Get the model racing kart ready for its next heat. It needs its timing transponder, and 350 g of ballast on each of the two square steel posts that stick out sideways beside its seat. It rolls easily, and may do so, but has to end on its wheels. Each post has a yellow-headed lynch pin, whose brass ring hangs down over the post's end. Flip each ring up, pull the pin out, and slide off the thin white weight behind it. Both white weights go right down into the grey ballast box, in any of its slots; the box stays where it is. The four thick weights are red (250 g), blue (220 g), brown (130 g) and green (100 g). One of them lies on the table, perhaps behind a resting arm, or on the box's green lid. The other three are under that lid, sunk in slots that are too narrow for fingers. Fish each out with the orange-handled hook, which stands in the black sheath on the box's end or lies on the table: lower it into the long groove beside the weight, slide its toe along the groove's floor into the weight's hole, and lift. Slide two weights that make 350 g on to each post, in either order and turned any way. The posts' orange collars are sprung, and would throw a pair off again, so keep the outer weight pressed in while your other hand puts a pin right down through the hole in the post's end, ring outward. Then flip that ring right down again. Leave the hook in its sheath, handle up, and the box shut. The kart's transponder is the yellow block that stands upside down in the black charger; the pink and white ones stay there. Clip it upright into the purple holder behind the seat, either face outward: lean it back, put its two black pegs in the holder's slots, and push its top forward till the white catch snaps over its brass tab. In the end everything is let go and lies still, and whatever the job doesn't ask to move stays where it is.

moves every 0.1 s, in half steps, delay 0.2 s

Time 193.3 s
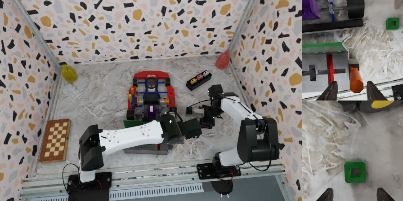C558 R558719351468595503513501599059 L518692328504592538600499491040

L500496506516490507500
L500492506516492507500
L499490510516492507500
L497488514516494507500
L493488516518494507500
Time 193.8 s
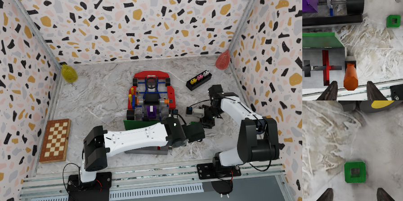C558 R558719351468595503513501599059 L520694325502593538600500494040

L493488516518496505500
L493488516518496505500
L493488516518496505500
L493488514516496505500
L495490514512498505500
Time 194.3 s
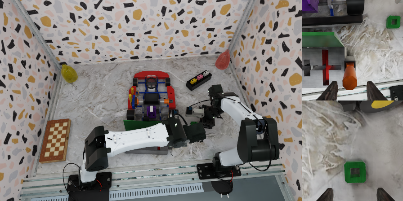C558 R558719351468595503513501599059 L520694326502592539600500495040

L497492512510498503500
L497496510506498502500
L498498504
hold
hold
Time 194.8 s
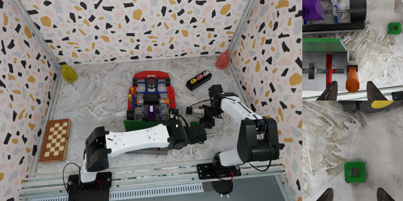C558 R558719351468595503513501599059 L519692327499590544600502497040

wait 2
R500510504502498500500 L504510498
R496518506502496500500 L508518499498502498500
R494532506502494500500 L506534498
R492544503502494500500 L502548496
R494548498 L500550496
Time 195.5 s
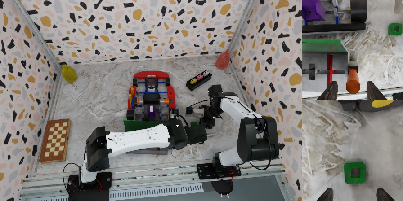C558 R558720352468595503513502599059 L519693327498589545600503497040

R494546494 L504540496
R496536496 L506528496
R496530496 L504526496
R496522496 L502520496
R496516494 L502512496
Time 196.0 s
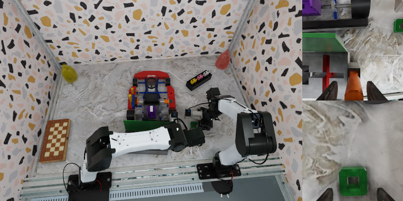C558 R558726352468595502513502599059 L519699327498589545600504497040

R497512492 L502508496498502498491
R497512490 L500508496498502500491
R497512488 L500508496498502500482
R499508490 L498508496498502500482
R498504494 L498508496498502500484
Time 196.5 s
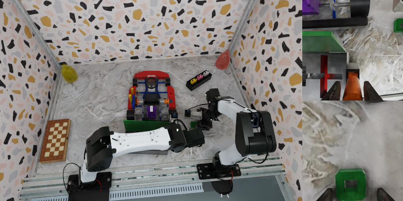C558 R558728353468594504513500599059 L519700327498589545600503497029

R499506492 L496508496498502502487
R499506492 L496508496498500502492
R501506492 L496508496498500502492
R501506492 L492496495496500504492
R501506492 L488484495494500506490
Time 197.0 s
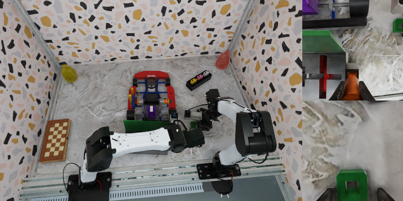C558 R558728352467594504512500599059 L520700327499589545600503497019

R501506492 L488460495494500506490
R501506492 L490434493494500506490
R501506492 L498408494494502504490
R501506492 L500398494494504502490
R501506492 L496420496496504502490
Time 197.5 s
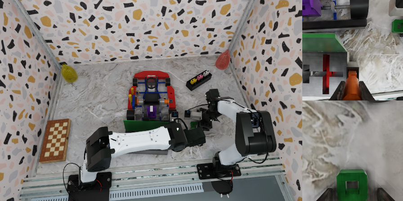C558 R558728352467594504512500599059 L520696327498590545600503497019

R501506492 L492432495496514502490
R501506492 L492436497498524502490
R501506492 L488442497498536500490
R501506492 L478444494496546498490
R501506492 L472446494496552496490
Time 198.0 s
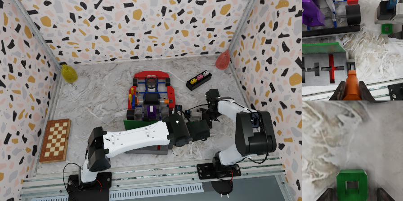C558 R558728352467594504512500599059 L521684327500590544600504491019

R501506492 L473446492496556494490
R501506492 L469452492498560498490
R501506492 L480456499500558494490
R501506492 L492458503501558490490
R501506492 L498456504503558486490
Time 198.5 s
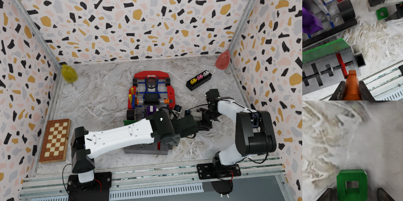C558 R558728352467594504512500599059 L516681325509592539592507463019

R501506492 L498458504503560484490
R501506492 L498456502503560484490
R501506492 L500456504503560482490
R501506492 L504458504503560482490
R501506492 L502464502503560482490
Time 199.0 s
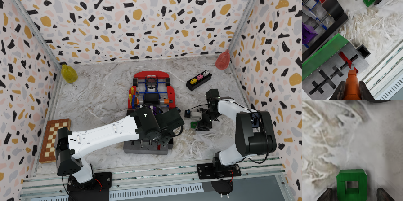C558 R558728352467594504512500599059 L511681324519594530574506434019

R501506492 L502464502503560482490
R501506492 L502466502503562482490
R501506492 L502466502505562480490
R501506492 L500468502505562480490
R501506492 L498472500505562480490
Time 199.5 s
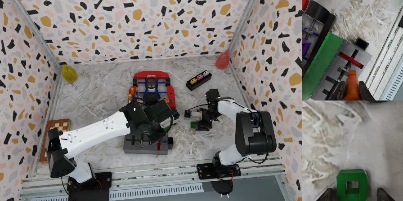C558 R558728352467594504512500599059 L508683325528595517545502411019

R501506492 L500472502506556478490
R501506492 L502472502505548480490
R501506492 L506470502505542480490
R501506492 L508468503505536480490
R501506492 L504472502503532482490
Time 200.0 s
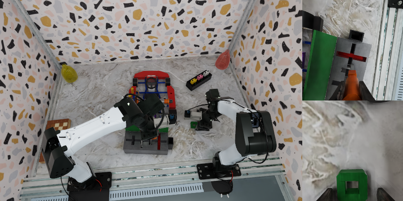C558 R558728352467594504512500599059 L505686324533594505516499401019

R501506492 L504474502503526482490
R501506492 L504474502501520484490
R501506492 L504476502501516486490
R501506492 L506476500501512488490
R501506492 L506476500501508488490
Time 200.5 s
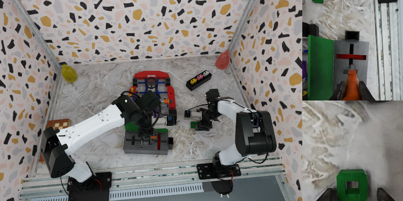C558 R558728352467594504512500599059 L504686325537593499500499400019

R501506492 L506476500501504490490
R501506492 L506476500501502490490
R501506492 L506476500501502490490
R501506492 L506476500501502490490
R501506492 L506478500501500492490
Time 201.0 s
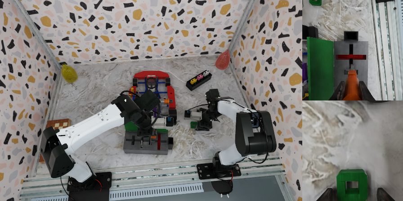C558 R558728352467594504512500599059 L504686324537593498497499400019

R501506492 L506478500503500492490
R501506492 L506480502502500494490
R501506492 L506484502
R501506492 L504490504
R501506492 L502496502
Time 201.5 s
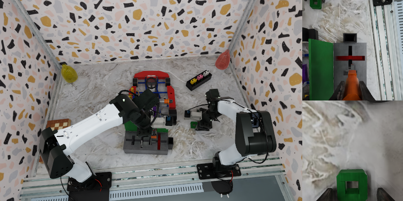C558 R558728352467594504512500599059 L505684324540592498496499400019

R501506492
R501506492
R501506492
R501506492
R501506492
R501506492496498500491 L500506502
R501506492496498500491 L504510504
R500504494496498500482 L504512504
R500504496498500498482 L506516504
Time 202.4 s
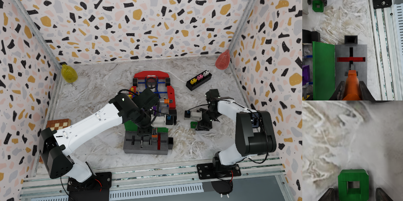C558 R558728352467594503512500599056 L505683325541591498496500400019

R502504496498500498482 L506516504
R504504498498502498482 L506516504
R504504498498502498491 L504516504
R504504498498502498491 L504516504
R504504498498502498491 L502516504
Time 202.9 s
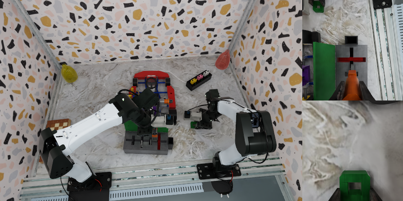C558 R557728352467594503510501599036 L505682325542591498496500400019

R504504498 L500516502
R502494494496502498490 L500516500
R503482490494502498490 L500512502
R505472492 L500508500
R504462496
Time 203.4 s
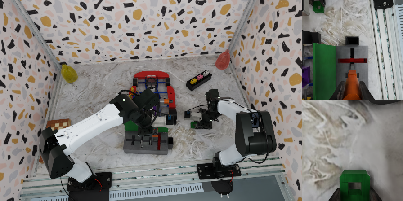C558 R557728352467594503510501599036 L506684325542591498496500400019

R502456498
R499450508
R495448516508500503490
R493448520512500505490
R493448520512500505490
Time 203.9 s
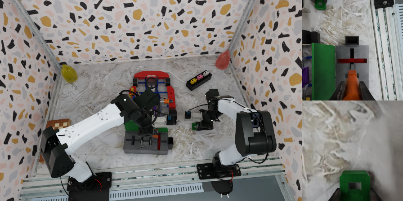C558 R559727349470595497511506599036 L506684325541591498496500400019

R492446522512502505490
R492448523512502505490
R492452522514502507490
R493458520512502507490
R491460519512502507490
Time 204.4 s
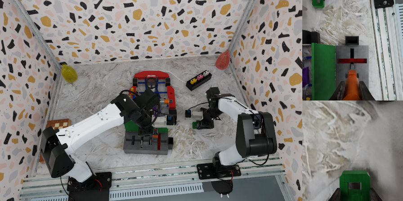C558 R559724349470595498510506599036 L506684325541591498496500400019

R491462519512502507490
R491462519512502507490
R493466520510502507490
R493478512506500506490
R494492504
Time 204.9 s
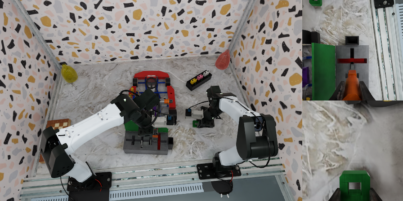C558 R559721351470595501510502599036 L506684325541591498496500400019

R494498498
hold
hold
hold
hold
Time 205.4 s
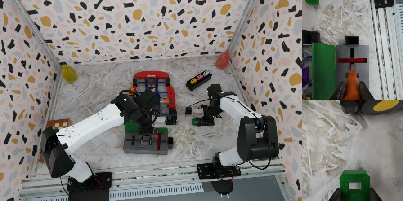C558 R557719352467595502510501599036 L506685325541591498496500400019

hold
R496496500498506502490 L500502500
R490492499498512506490 L500506500
R478482498493522514490 L500510500
R470472500493528520490 L500512502
R462466503490534525490 L502510502
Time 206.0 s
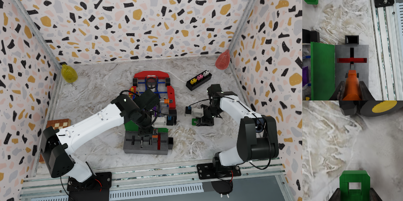C558 R557718352466594502513503599036 L505685325540591498496499400019

R455462509488538529490 L502514502
R453460517486540531490 L502514502
R452462523486540533490 L504514504
R456462527485538535490 L504514504
R456464531485538537490 L504514504
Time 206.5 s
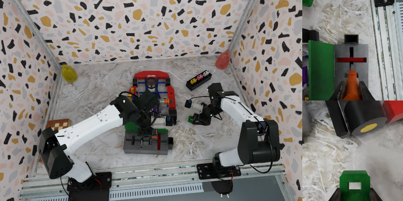C558 R551713352453588504533513593036 L505686325541591498496500400019

R457466537485536539490 L504514504
R459468543485536539490 L502514504
R461470545485536541490 L502512502
R462474547483534541490
R464476548483534543490 L502494502
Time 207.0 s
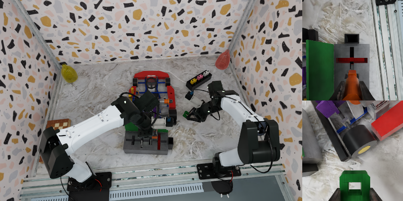C558 R544708355439579507547529583036 L505687325541591498496500400019

R468480548481532543490 L502494500
R471482546481530543490 L502494500
R473488542479530545490 L502494500
R473490538477528544490 L502494500
R475490536477526544490 L502494500
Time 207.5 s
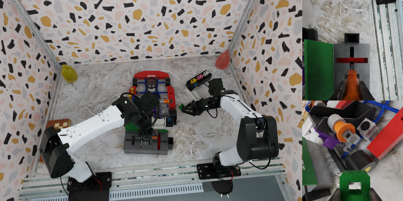C558 R537702363423563514554552566036 L505688325540592498497499400019

R477488538479524545490 L502494500
R479486539479524547490 L502494500
R481486537479522547490 L502494500
R481484537481520547490 L502494500
R483484535481518545490 L502494500
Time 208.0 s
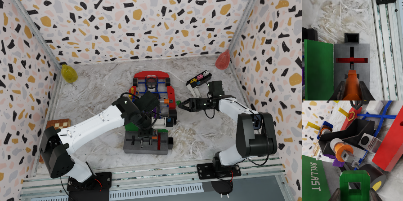C558 R533701367413545519548575546036 L505688325540592498497499400019

R486482533481518545490 L502494500
R488482529483516545490 L502494500
R488480525485514543490 L502494500
R491478519485514541490 L502496500
R491474517487512539490
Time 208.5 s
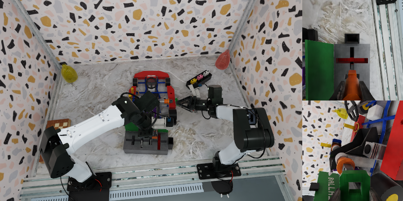C558 R530702371406526524531592523036 L505688325540591498497500400019

R493474512487512537490
R495478508487512535490
R496480504492510531490
R496480500494510528490
R496478500501508520490
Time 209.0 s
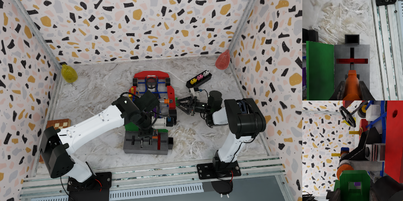C558 R529703372405510529511599501036 L506688325541591498496500400019

R496478500505508514490
R498480502511508509490
R500486504512508505490
R502492504510508503490
R502494504510508503490
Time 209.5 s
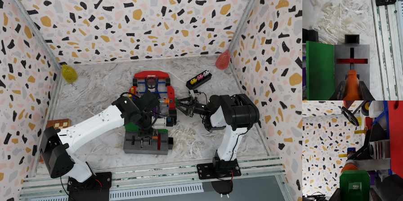C558 R528702372404502530500600493036 L506688325541591498496500400019

R502496504510508501490
R500496504510506501490
R500492504510504501490
R502492504508504501490
R502494502506502500490
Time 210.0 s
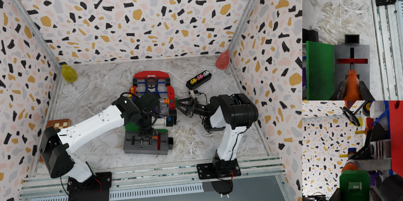C558 R528701372405501531499600495036 L506688325541591498496500400019

R500494500
R500494500
R500496500
R500496500
R500496500
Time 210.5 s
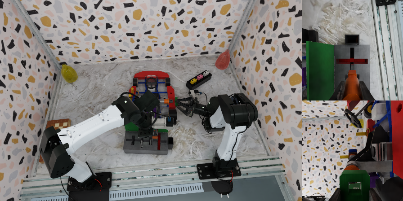C558 R528701372405501532499600496036 L506688325541591498496500400019

R500496500
R500494500
R494494500
R488492499
R484490497
R484490497
R490490499
R496488502
R500490502
R500490500
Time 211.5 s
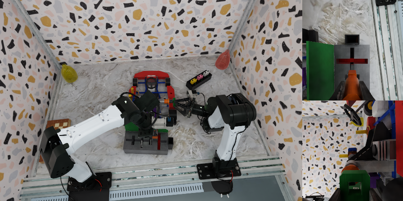C558 R525701371405501531499600496036 L506688325541591498496500400019

R500490500
R500488500
R500488500
R500488500
R500490500
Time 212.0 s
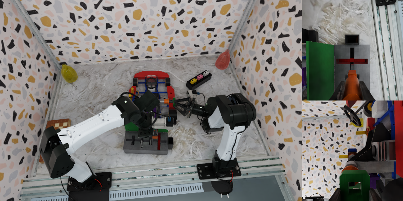C558 R525701372405501532499600496036 L506688325541591498496500400019

R500496500
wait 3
R498500500
R496500500
R492500499
R492500499
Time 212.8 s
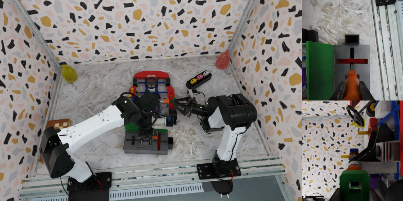C558 R525700372405500532499600498036 L506688325541591498496500400019

R492500499
R494500502
R496500502
hold
hold
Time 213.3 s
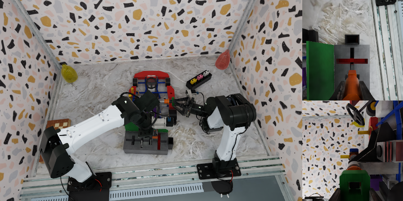C558 R524700371405500532499600498036 L506688325541591498496500400019

hold
R494500500 L502508502
R492500501 L504518502502500500490
R486500501 L504532502
R484500501 L502548502
R482500501 L498552500
R484500501 L500546500
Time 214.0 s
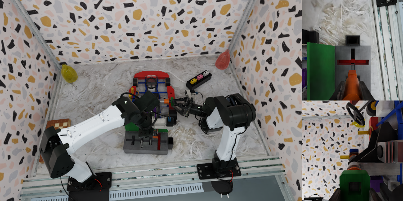C558 R522700371406500533499600498036 L506689325541591499496500400019

R490500501 L502528502
R494500502 L502520500
L508514501
L514514499
R498500502500498500519 L522516498
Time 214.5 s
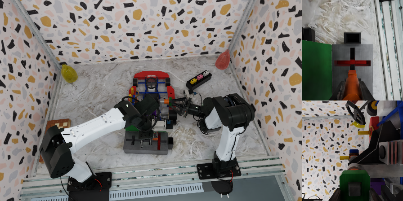C558 R520700371406500533499600498036 L506694325541591499496500400019

R498500502500498500519 L530516498
R498500502498498500514 L532514500
R498504500 L532510502
R500508498 L524508504
R500508498494500498500 L516510503
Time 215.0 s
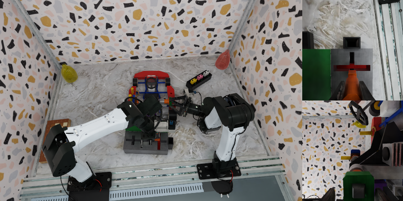C558 R520699372406499533499600500054 L509695325541591498496499400019

R512510495494498498500 L508504503502498504490
R525512494492496497500 L504496500500498506490
R551508484488498497500 L502482500500500506490
R572504475482500497500 L498472498499500508490
R556504474484500497500 L498476498
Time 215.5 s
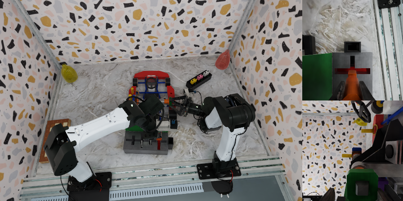C558 R521698371405499531499600501054 L510693325542591498497499400019

R526478452484496499500 L498462496
R501460432482492499500 L496452496
R484436415482492499505 L498434498
R472426418482494497505 L498426500502498504490
R465452433474496496505 L480440493500492504490
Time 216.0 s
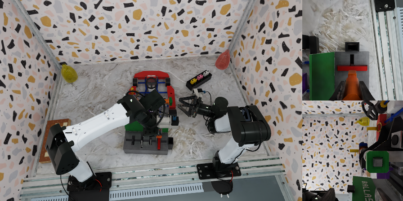C558 R529687364405498531499600503055 L510684325541591498497499400019

R465482453466500496500 L463456487500486506490
R466496473464504493500 L447466480497482508490
R478510496468508494500 L457468485502484504490
R476498494476510494500 L451458486504482498490
R469492488480510495500 L445454488506478498490
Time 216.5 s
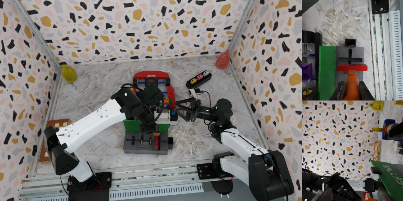C558 R521670348403497522498600505061 L507675324538592498501497400019

R458476473484506495500 L433454487504474498490
R473482488488508495500 L447470490504480500490
R471492490488510495500 L445474490502480502490
R463504485486510493500 L445480490502478504490
R450498468488508495500 L435474487502476504490
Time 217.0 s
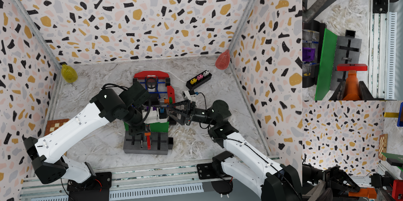C558 R514662340402497520497600504061 L497666321540591504512499401019

R467494484492510495500 L448478492504480502490
R469502488494512496506 L452478493504482500490
R463514483492512495506 L458480495504482500490
R448520464494506496500 L458476497504482500490
R465518481494508496500 L468480500504486498490
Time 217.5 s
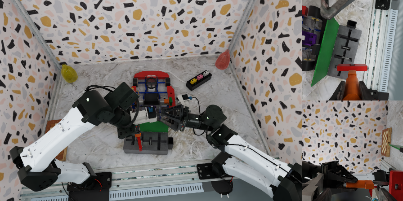C558 R506660332402497517497600503063 L488661318539592507522499402019

R471532488496512498500 L476480502506488498490
R467544484496512498500 L484480505506490496490
R456558465496506498500 L486480505508492497490
R461570463496506496500 L489482507508492497490
R468570474496508498500 L493484508508494497490
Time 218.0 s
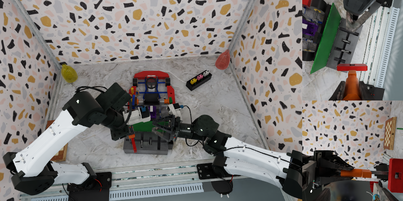C558 R498661321401495513496600502066 L482659317537593509528498404019

R475566480498510498500 L497486510508494497490
R482548493498510500500 L499488510508496497490
R488538497500510500500 L499488510508496497490
R490534499500510500500 L499488510508496497490
R492540495498508498500 L501488510508496497490
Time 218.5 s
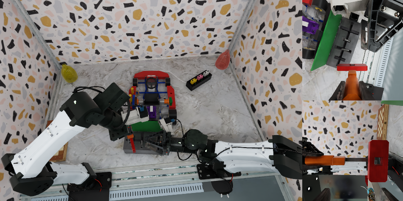C558 R490674309400499508499600500066 L481658316537593510530498405019

R494542498498506496500 L501490508506498496490
R496538502498506496500 L504494506
R498532504498506496500 L506496506
R498534502498506494500 L506498504
R498536500499506492500 L506498504
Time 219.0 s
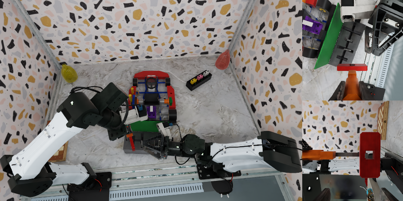C558 R488678307400498509498600500066 L480657317537592513532500405019

R498540500499504492500 L504500502
R498542502499504490500
R500538506499506490500
R502532506499506492500
R504528506499506492500
